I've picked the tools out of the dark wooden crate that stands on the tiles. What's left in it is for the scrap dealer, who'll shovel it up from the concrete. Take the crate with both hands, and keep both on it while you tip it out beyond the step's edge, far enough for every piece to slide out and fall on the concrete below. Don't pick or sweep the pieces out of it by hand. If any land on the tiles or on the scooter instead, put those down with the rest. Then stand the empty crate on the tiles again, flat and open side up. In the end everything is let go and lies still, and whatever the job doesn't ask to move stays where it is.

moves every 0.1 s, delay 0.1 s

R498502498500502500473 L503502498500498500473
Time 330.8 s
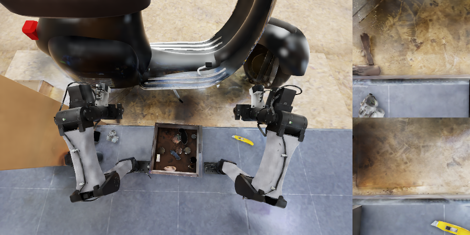C573 R582647305500588548600501499092 L424649306500589546600502498092

R495504496500504500473 L505504497500497500473
R485511489499506500486 L515510491499496500486
R476513483499508500500 L525513485500495500500
R470513479501508500500 L531513481501495500500
R472512479502509500500 L530512481502494499500
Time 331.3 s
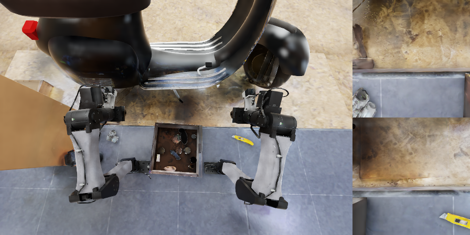C573 R575653301499590543600501498066 L430654303500591541600501497066

R476513482502510500500 L525512485502494499500
R476515484501510500500 L524515487502494499500
R476517486501510500500 L525517488502494499500
R477517486501509500500 L525516488502494499500
R477518487501510501500 L525516488502495499500
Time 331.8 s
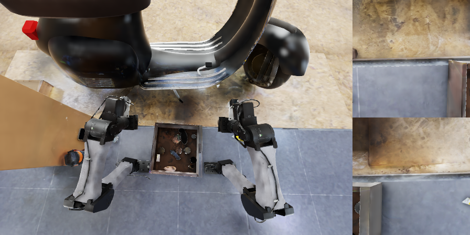C573 R561661292500592539600501497066 L444662296500593538600501496066

R477519487502510501500 L525517489502495498500
R477520488501509502500 L524519489501495498500
R477521488501509502500 L524520489501495498500
R479520490501509502500 L522520491501495498500
R481519491502508502500 L520518492502495498500
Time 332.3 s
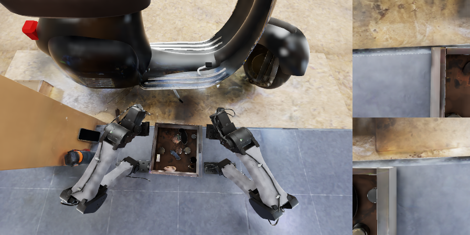C573 R550671285501594534600501495066 L455672290501594534600501494066

R486514494502508502500 L515513495502495497500
R490512496502506501500 L511510496502497498500
R493510497502504500500 L507509497502498499500
R496510497501503498500 L505509496501499500500
R497509497501502498500 L504508496501499501500
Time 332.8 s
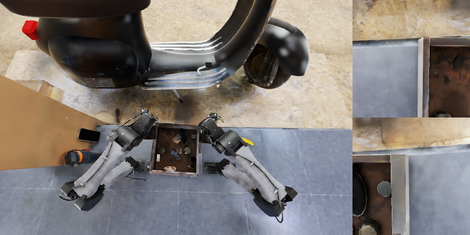C573 R543678281500595532600502493066 L462678286502595532600499495066

R498507498501502498500 L503506496501499501500
R499508498500502497500 L502506496501500501500
R499508498500501497500 L501506497
R499508498500501497500 L501506497500500501500
R500507498500501497500 L501505497
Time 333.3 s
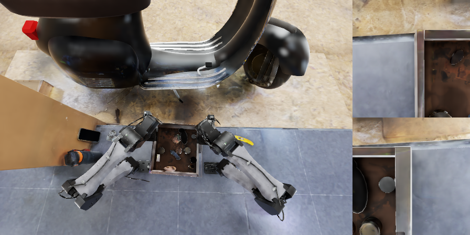C573 R541681280500595531600501494066 L463681285502595531600500493066

R501505499501502498500 L500503498
R502503500501502498500 L500503499
R503502501501502498500
R503501501501502498500
R503501501501502498500 L498501499
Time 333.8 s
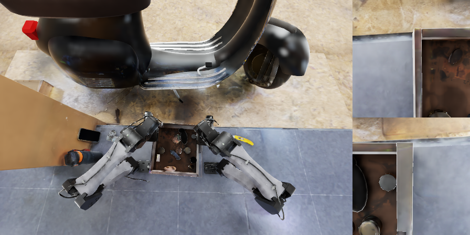C573 R540682279501595530600501495066 L464682284503595531600500493066

R503501501501502498500 L498502499
R503501501 L498501499
R503501500
R502501500
hold
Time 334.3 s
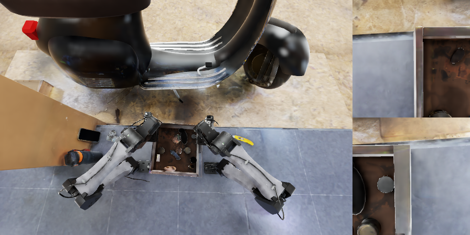C573 R541682279502595531600500493066 L464682284502595531600501493066

hold
hold
R496507498495498501500 L503506498496501499500
R493514497491496503500 L505513497491503499500
R490525497484497504500 L507525497484503499500
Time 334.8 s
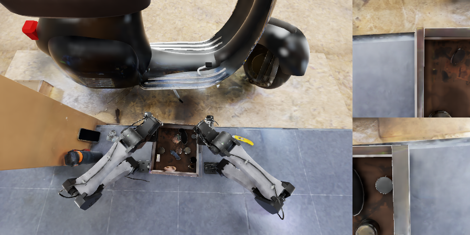C573 R541683279503595530600499493066 L464682284501595531600501494066

R488532498479497505500 L509535497477503500500
R487535500476497506500 L509540497474502500500
R486535499475497507500 L510539496473503499500
R488533497475497508500 L508537495473503498500
R490530495475497508500 L506534494474503497500
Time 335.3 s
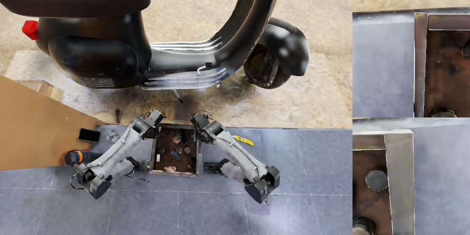C573 R539696280505600505600495492066 L465695285497600506600503494066

R492520494481497508500 L506522494480503496500
R492516493483497508500 L507517494482503496500
R493512493485497508500 L507514494483502496500
R494513494484498507500 L506514495483501497500
R495510495486499507500 L505509496485501496500
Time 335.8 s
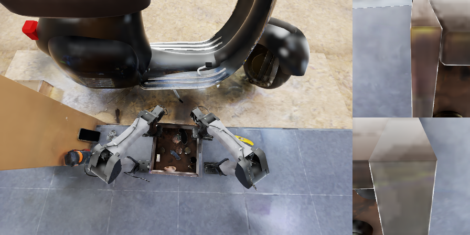C573 R539706280504599483600495494066 L465706284495599483600504493066

R494506496488500507500 L506505498488501496500
R494503498490500506500 L505503499489500496500
R494503499491501506500 L505504498489500497500
R494502500491501505500 L504505498489500498500
R494501502491502506500 L503505498489500498500
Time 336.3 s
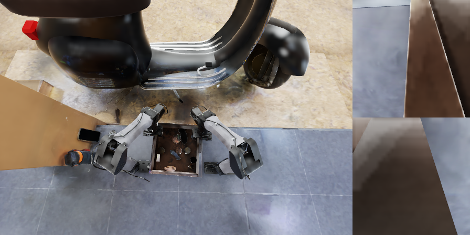C573 R540711279504596472600494495066 L465710284495597474600503493066

R494499502493501506500 L503502498490499498500
R494496501494501506500 L503499497491499497500
R494494499496501506500 L504497496493500497500
R494493500496501506500 L504496496493500497500
R494493499496501506500 L504496495493500497500
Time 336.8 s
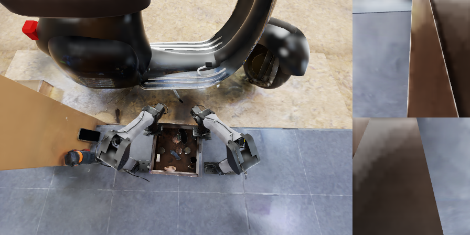C573 R540713279504595468600494495066 L465712284494596471600504493066

R494493499496501506500 L504496496493500497500
R495494498496501505500 L502496494493500498500
R497496496496501503500 L499497492494500500500
R500497494496500501500 L498497492495500501500
R502498494497500499500 L498498494497500501500
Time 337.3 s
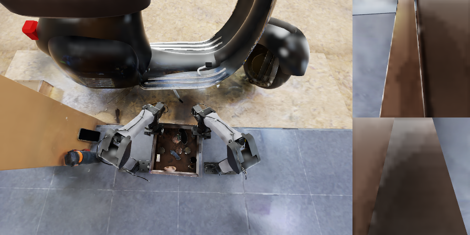C573 R538712280498594467600500494066 L466712285497594467600500493066

R502498496 L498499497
R502499498
hold
hold
hold
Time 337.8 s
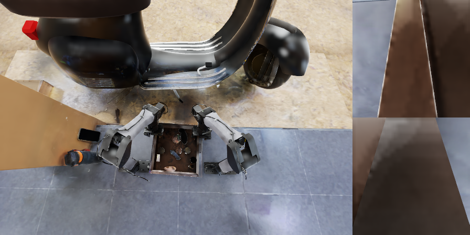C573 R538711279498594465600499494066 L466711283497594465600501493066

hold
R501500500500500500460 L500500501500499500460
R501500500500500500460 L500500501500499500460
R500501500500500500460 L500500501500500500460
R500500500500500500473 L500500500501500500474
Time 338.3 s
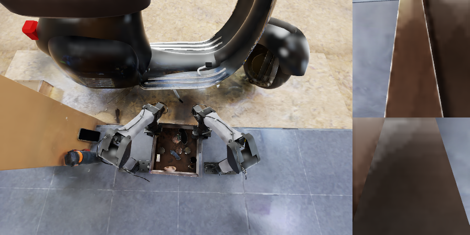C573 R538711279499594465600499494023 L466711283497594465600501493021

R500500501500500500481 L500500500501500500485
R500501500500500500481 L499500500501501501491
R500500500500500500481 L499500500501501501491
L499500500501501501491
R501495496500501499490 L498495497
R502489492 L497490493501499501491
R503475485504502498490 L495476485505498502491
R504462477508503497490 L493463478508497502491
R506445478514502497490 L492447477513498501491
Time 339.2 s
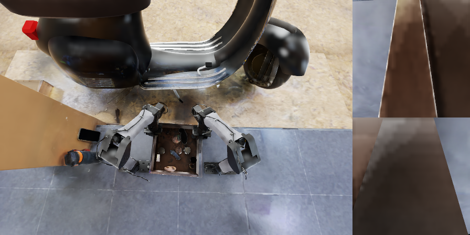C573 R538710279498594467600500494020 L466710283497595468600501494010

R509435478516500497490 L493437477515499500491
R509433488514499498490 L495435484513498499491
R509431499514498498490 L497434495512498498491
R507434514517498499490 L499436511516499498491
R506437524522498499490 L501438521521500498491
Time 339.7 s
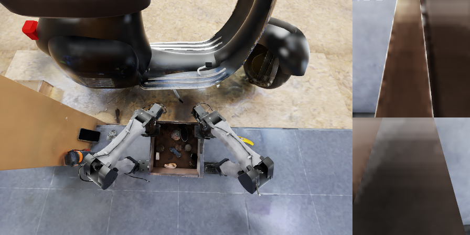C573 R537691281500600491600500496020 L465691284498600492600502497010

R505440533525498500490 L502442529524500498491
R504442540527498500490 L504443536526500497491
R503443549529498501490 L506445546528501497491
R501444557531498501490 L506445554530501497491
R500445563532498500490 L506445561531501497491
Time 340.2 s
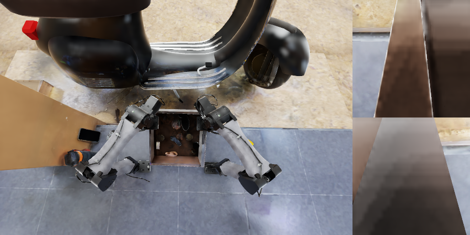C573 R538674294501599514600500497020 L466674295499599515600502499010

R500445568534499500490 L507446567533502498491
R500444570536500500490 L508444570535503498491
R501451556532500499490 L508452557531503498491
R501447556534500499490 L509448558533503498491
R500442560537500499490 L509443561537503498491
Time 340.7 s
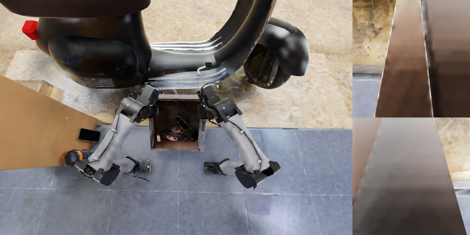C573 R538665309500594533600500498020 L466665310498594534600502500010

R500444554535500499490 L509446555534503498491
R500437561540500499490 L509438562539503498491
R500441551535500499490 L509442552534503498491
R501442546533500499490 L508443547533503498491
R502443542532500498490 L507445543531503498491
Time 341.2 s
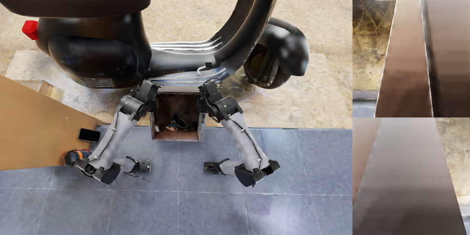C573 R538661319500589546600501498020 L466661320498588547600502501010

R502445537530501499490 L507446538529503498491
R502447533529501498490 L507448535528503498491
R502448531528500498490 L508449533527503498491
R502449530527500498490 L508450531526503498491
R502449530527500498490 L508450531526503498491
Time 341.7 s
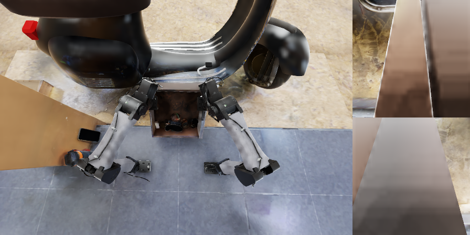C573 R538660321500587549600501498020 L466660323498586550600502500010

R502449529526500498490 L508450530525503498491
R503450529526501499490 L508452529525503498491
R504453526524501499490 L508455527523503498491
R504460522521501498490 L508462523520503498491
R503468517517501498490 L507470517516502498491
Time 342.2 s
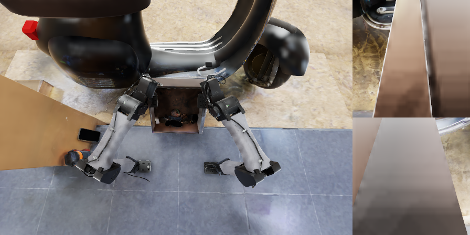C573 R538655325501582558600501498020 L466654327498581559600502500010

R501476514513500499490 L506478512512502498491
R500483511509500499490 L504485509509501499491
R498490509506500499490 L503490507506501499491
R497494507504500500490 L502494504503501499491
R497498505 L502497503
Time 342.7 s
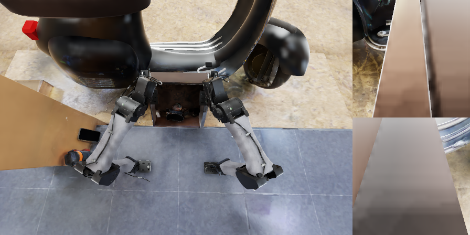C573 R539648328502575566600500497020 L467648330499574567600501500010

R497499504 L502499501
R497500503 L502500501
R498500503
R498500503
R497500502
R498500502
R498501502
R498501502
R498501502 L502501499
R496493512508499501490 L504492510507501498491
R494484524515499501490 L507484521514501497491
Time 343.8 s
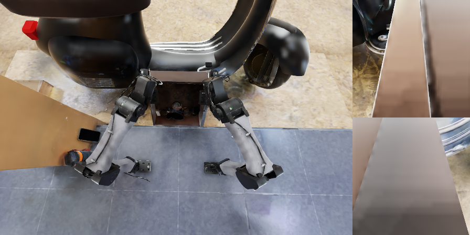C573 R539647329502574568600500497020 L467647331499573569600501499010

R493479533523499502490 L508479530521501497491
R493479537528499502490 L509479534527501496491
R495481531530499501490 L510484529529501495491
R496480525531499501490 L511485523530502494491
R498476516534500501490 L511481515532502494491
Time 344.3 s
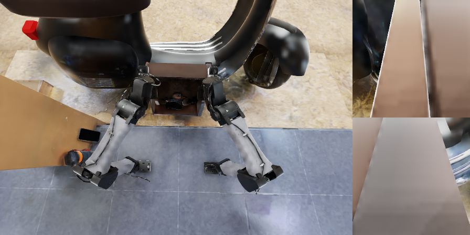C573 R538645338502557582600500497021 L466644339498556583600503501010

R498469510536500501490 L510474510535503494491
R499464501539500501490 L508468501538502495491
R501458495541500501490 L507463494540502495491
R504456486542501501490 L505461486541501495491
R505454480542501500490 L504460480541501495491
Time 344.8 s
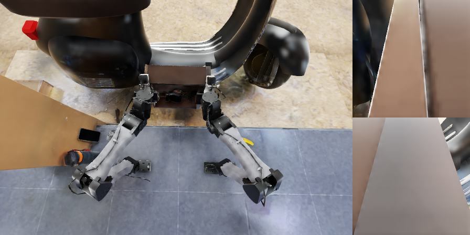C573 R537648338503531595600500497021 L465647339498531595600503501010

R506451474542501500490 L503458474542501495491
R506450469542500500490 L502457469542501495491
R506446468540500500490 L502453468541502495491
R506443466539499500490 L503450466539503495490
R506435465540498501490 L502441465540503494490
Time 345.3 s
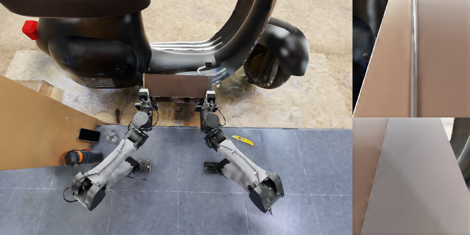C573 R537645329504497600600499496021 L465644331498497600600505502011

R507432463541497501490 L501438462541504493490
R504439465541496501490 L501446464540505493490
R502450467539495500490 L500457466539506494490
R499467479531495499490 L501474477530506495490
R496483490521494497490 L502491489520506496490
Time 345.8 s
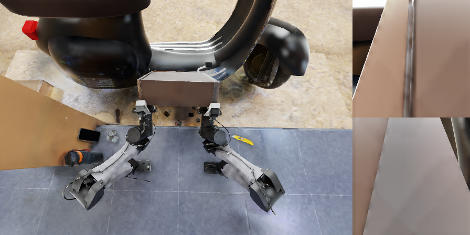C573 R538628319506460591600501493021 L466626321498459591600503504011

R495494497514494496490 L503502496512506498490
R495500499509494495490 L504509499507506499490
R495503501506494495490 L505513500504506499490
R495504501505494494490 L505515501503507500490
R495505502504494494490 L505515501502507500490
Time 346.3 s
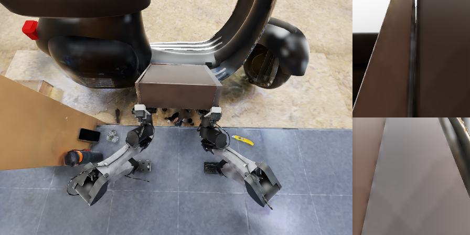C573 R538624317508449586600503493021 L466622319497448585600501504011

R494506502504493494490 L505516501502506500490
R494506503504493494490 L505516501502506500490
R494505502504493495490 L505513501502506500490
R494501500504494496490 L504507500502506500490
R494494497505494497490 L505500497503506500490
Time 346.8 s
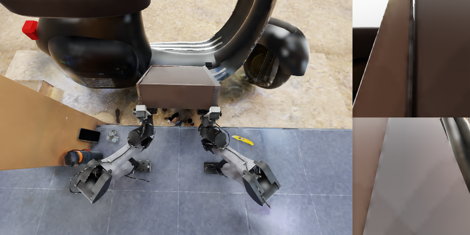C573 R538627319505450587600500494021 L466626320498449586600502503011

R495489495506495498490 L504494495504506499490
R495489494506495499490 L504493495504505499490
R495490494506496500490 L504494495504504499490
R495490494505496500490 L503494495503503499490
R496490493505496501490 L503494495503503499490
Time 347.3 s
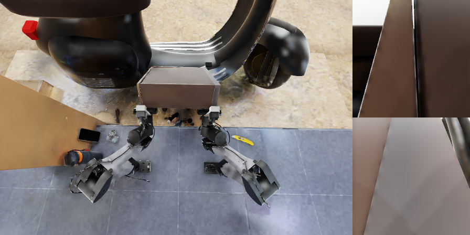C573 R538628319503450586600498495021 L466627320500448586600502501011

R494501499497496500490 L504506502494502500490
R493513505489497500490 L504517509486501501490
R493516505481495502490 L502522510478501499490
R493519505475494505490 L500528511470500497491
R493520504471494508490 L498530511466499496491
